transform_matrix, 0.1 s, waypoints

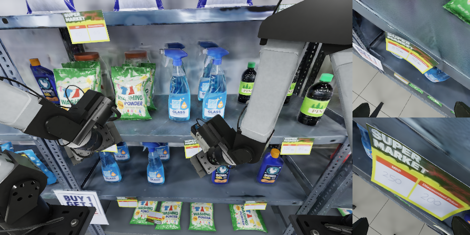R 271 -61 -60, 65 24 -72, 55 -80 23, 92. L 231 282 27, 66 26 -71, 53 -82 20, 92. Camera -153 6 356, 86 6 -51, 6 -100 -3
right matrix: 0.525 0.550 0.650 0.271 0.542 -0.804 0.243 -0.061 0.656 0.225 -0.720 -0.060; gripper: 0.092
left matrix: 0.530 0.532 0.660 0.231 0.507 -0.823 0.256 0.282 0.680 0.199 -0.706 0.027; gripper: 0.092

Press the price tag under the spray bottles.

right matrix: 0.536 0.536 0.652 0.273 0.537 -0.813 0.227 -0.064 0.651 0.228 -0.724 -0.073
left matrix: 0.536 0.533 0.655 0.232 0.509 -0.823 0.254 0.282 0.674 0.197 -0.712 0.027
